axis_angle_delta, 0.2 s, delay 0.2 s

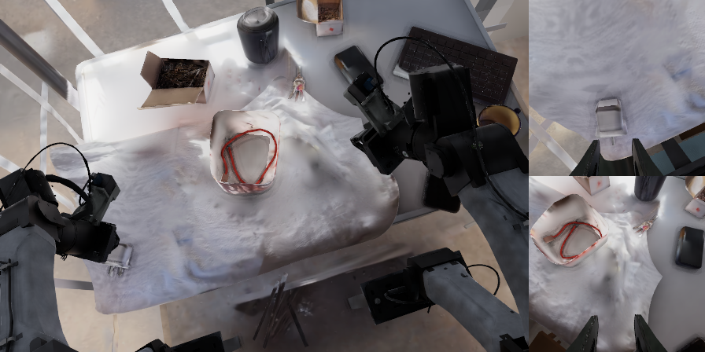R 262 -208 211, 56 30 -78, 45 -89 -2, 34. L 258 290 105, 9 -11 -99, -54 -84 4, 31. Camera 22 0 859, 33 -4 -94, -30 -95 -7

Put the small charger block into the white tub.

right position: 0.0 0.0 0.0; gripper: 3.4
left position: -1.0 1.9 -0.6; rotation: 0.34 -0.04 0.94 7.3; gripper: 3.1
